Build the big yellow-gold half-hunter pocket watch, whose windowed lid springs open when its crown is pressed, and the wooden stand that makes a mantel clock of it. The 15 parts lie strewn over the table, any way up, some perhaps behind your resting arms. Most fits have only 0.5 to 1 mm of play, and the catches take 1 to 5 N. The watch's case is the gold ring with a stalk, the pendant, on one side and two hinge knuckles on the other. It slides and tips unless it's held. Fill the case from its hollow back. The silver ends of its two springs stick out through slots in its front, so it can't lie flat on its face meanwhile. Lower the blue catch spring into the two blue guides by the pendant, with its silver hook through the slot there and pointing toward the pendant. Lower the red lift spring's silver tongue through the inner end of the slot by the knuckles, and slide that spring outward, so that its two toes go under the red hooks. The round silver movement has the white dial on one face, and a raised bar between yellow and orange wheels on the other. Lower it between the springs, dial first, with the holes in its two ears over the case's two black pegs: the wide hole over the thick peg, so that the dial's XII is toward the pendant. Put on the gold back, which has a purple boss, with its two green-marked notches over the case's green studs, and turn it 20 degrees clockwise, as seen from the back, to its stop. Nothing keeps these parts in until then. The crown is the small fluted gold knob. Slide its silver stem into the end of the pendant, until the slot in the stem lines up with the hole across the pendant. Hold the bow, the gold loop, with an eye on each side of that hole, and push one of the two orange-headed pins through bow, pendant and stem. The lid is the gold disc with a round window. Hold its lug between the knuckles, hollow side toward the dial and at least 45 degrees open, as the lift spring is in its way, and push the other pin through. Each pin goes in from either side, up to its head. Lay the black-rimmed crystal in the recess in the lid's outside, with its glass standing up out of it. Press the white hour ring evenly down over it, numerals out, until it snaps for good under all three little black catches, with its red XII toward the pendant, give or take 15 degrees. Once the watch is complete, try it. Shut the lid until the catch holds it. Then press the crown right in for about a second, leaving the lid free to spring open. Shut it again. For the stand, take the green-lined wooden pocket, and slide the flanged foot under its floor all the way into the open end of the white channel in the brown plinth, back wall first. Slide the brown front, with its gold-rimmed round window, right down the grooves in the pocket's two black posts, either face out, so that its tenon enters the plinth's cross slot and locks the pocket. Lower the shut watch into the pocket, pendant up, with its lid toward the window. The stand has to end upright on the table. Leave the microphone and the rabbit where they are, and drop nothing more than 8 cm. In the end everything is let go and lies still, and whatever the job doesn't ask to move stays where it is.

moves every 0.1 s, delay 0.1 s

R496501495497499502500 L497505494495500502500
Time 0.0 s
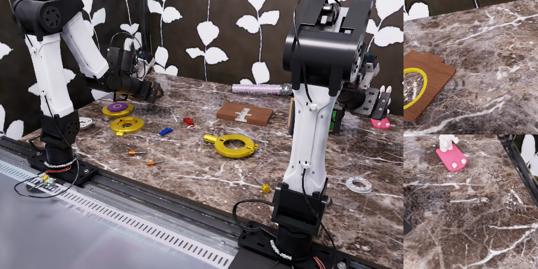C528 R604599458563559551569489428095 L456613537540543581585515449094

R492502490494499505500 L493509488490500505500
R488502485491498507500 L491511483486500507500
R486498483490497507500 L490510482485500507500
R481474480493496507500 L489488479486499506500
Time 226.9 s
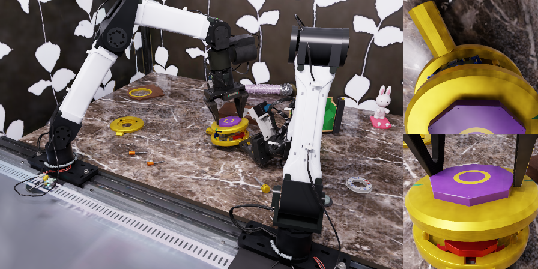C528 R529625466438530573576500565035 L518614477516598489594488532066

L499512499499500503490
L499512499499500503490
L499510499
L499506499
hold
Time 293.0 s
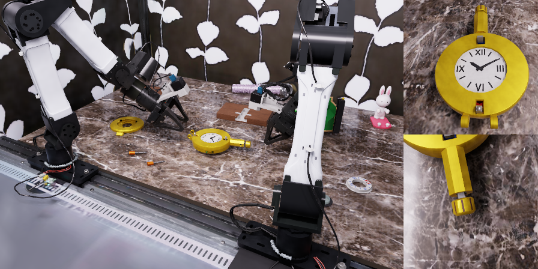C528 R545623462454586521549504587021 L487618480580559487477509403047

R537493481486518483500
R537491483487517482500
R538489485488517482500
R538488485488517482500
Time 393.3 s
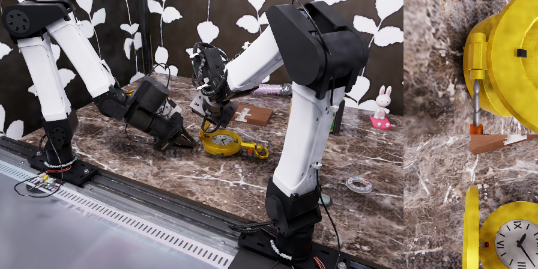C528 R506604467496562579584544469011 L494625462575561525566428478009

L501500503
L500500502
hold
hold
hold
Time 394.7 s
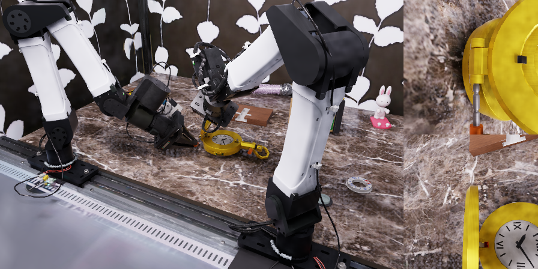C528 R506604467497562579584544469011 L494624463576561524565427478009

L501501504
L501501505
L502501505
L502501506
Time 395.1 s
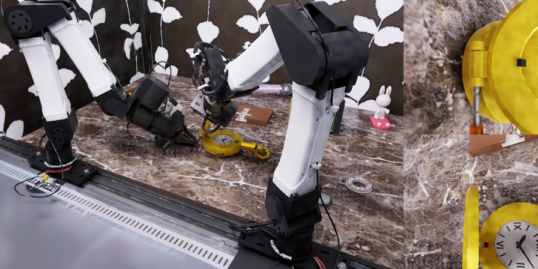C528 R506604467497562579584544468011 L494624464576561524565428477009

L501501506
L501502506
L500502504
L500502503
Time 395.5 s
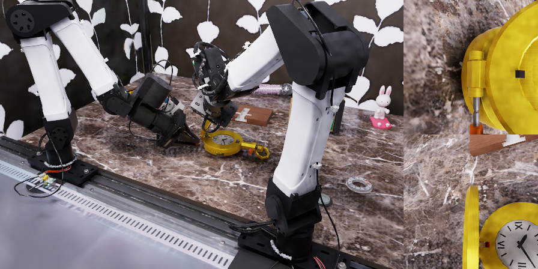C528 R506604467497562579584544469011 L495624466576561524565428477009

L499502503
L499502503
L499502503
L499502503
L499502503
L499501503
L498502502
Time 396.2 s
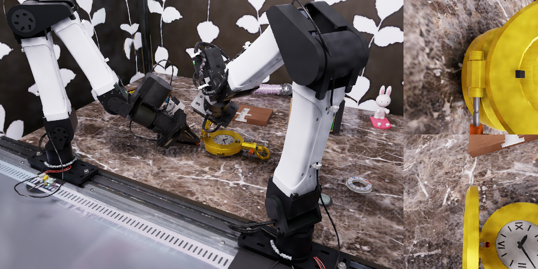C528 R507604467497562579584544468011 L496624466576561524565428477009

L498502502
L498502502
L498501502
L498501502
L498501501
L498501500
L498501501
L498501501
L498501500
L498501500
L498501500
L498501500
L498501500
L498501500
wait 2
L500500499
L501500498500501500491
hold
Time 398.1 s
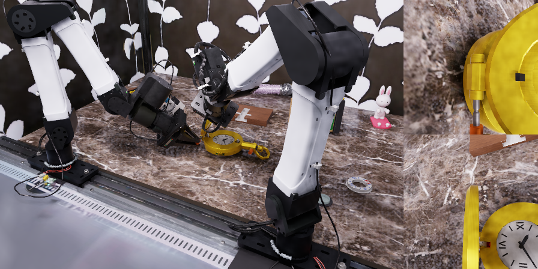C528 R506604467497562579584545469011 L495624466575561525565428477009

hold
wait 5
L501500499500501500514
L501500499500501500509
L501500499500501500507
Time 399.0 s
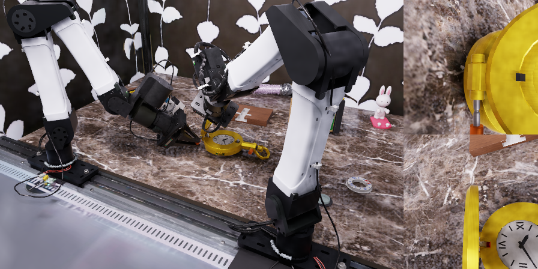C528 R506604467497562579584545469011 L495625466575561525566429477015

L503497498
L504497498
L504496498
L504496498
L504497498
L504497498
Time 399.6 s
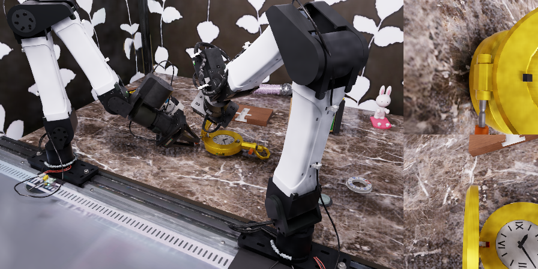C528 R506604467497562579584544468011 L495625466574562525567429477018

L503497498
L503497499
L502498499
hold
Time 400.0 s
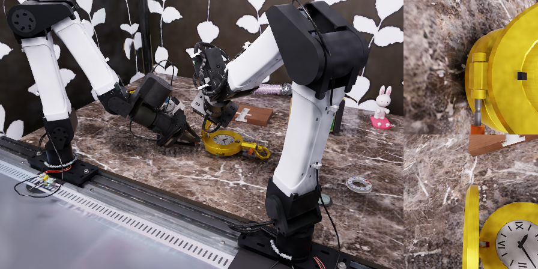C528 R506604467497562579584544468011 L495625466575561524566429477018

hold
L498497498500500498500
L496495497
L491492496500501497500
L487490496500500496500
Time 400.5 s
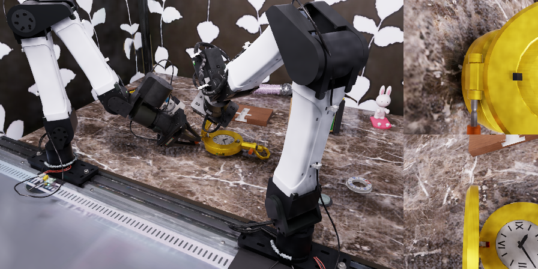C528 R506604467497562579584544468011 L496624466576560524565428476018

L481490494500501495500
L480490494500501495500
L484495494500501497500
L490498496
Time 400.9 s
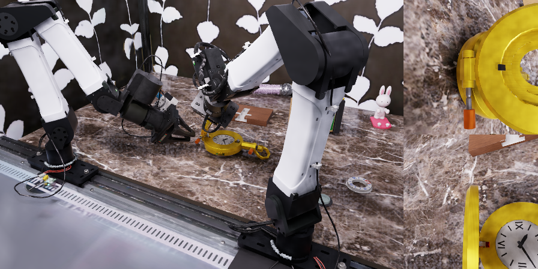C528 R506604467497562579584544468011 L492619465580555524560424476018

L494504496
L494506497
L493506497
L493506497
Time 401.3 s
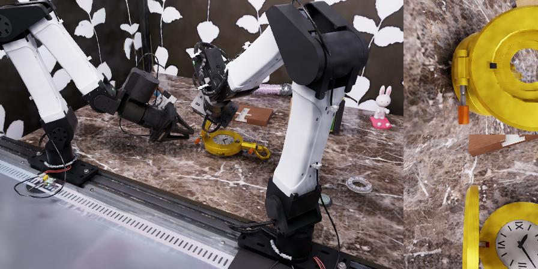C528 R506604467497562579584544468011 L491618465581554524559423475018

L495504497
L497501498
hold
hold
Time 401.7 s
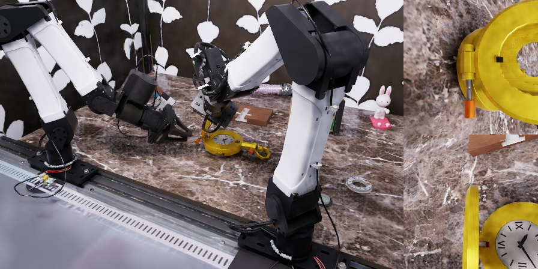C528 R506604467497562579584544468011 L490619464581554524559423475018

L498502500
L499502501
hold
hold
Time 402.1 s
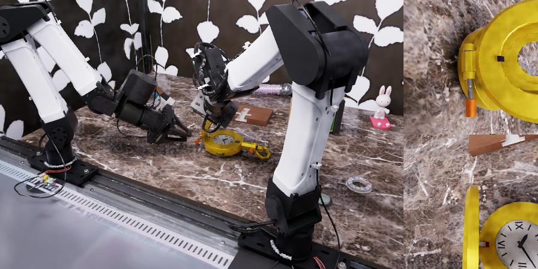C528 R506604467497562579584544468011 L490619464580555524559424475018

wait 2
L502497500503503498500
L504494498505507497500
R500500500500501501491 L506491497508510496500
L508488497510512495500
L508486501514514494500
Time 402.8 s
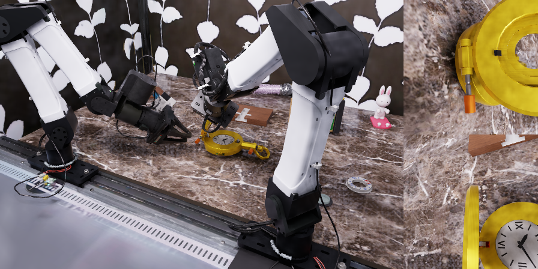C528 R506604467497562579584545468011 L490619463582554521558424469018

L506486503517517493500
L505485504519519492500
L506484502520521492500
L507484500521523491540
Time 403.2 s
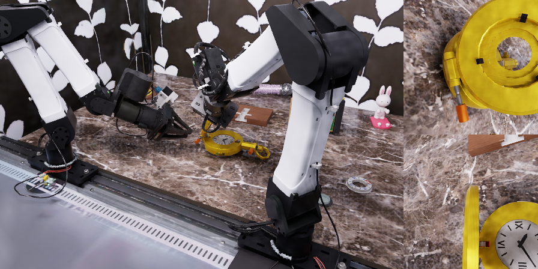C528 R507604467497562579583545468011 L490617466586548517550427453018

L507485500522524491540
L506488500523524491540
L506487499523524490524
L506489498523524490514
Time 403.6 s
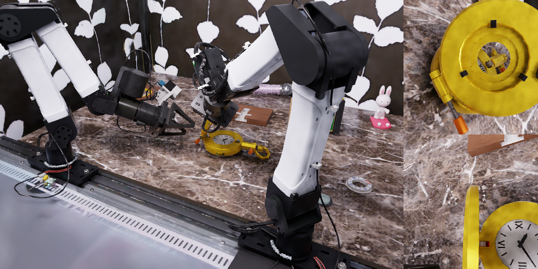C528 R507604467497562579583545468011 L491615468591541508536435433072

L505490498523524490500
L504493498523524491500
L504494498523524491500
L505494499523524490500
